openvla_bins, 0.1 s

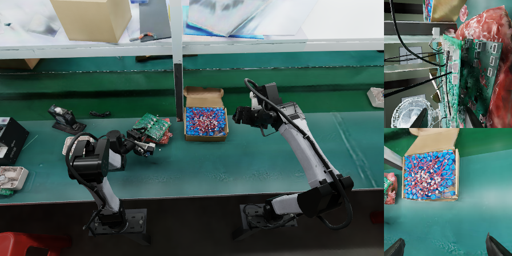R 208 -36 875, -26 3 96, 95 16 26, 83. L -225 19 1059, 55 -50 67, -13 75 65, 37. Camera 985, 1 -54 -84

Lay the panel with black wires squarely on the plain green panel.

128 128 128 128 128 128 228 125 131 125 128 128 128 105
